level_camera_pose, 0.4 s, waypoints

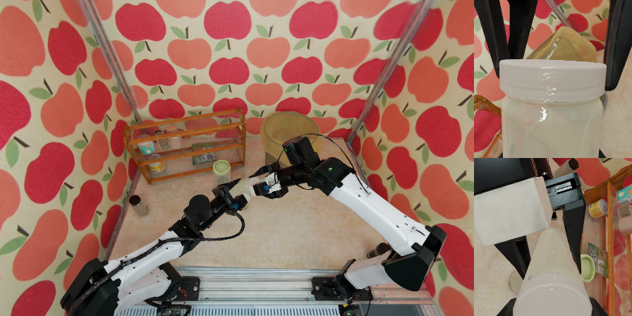R 62 573 379, -77 62 17, -32 -60 73, 54. L 16 622 397, 72 2 70, 51 67 -54, 54. Camera 883, 0 76 65, 100 0 0
R516643345423562517468440573054 L504656349572502570551567446054

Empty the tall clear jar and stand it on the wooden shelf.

R515645344422561516475446581039 L505656349574503568549567444036
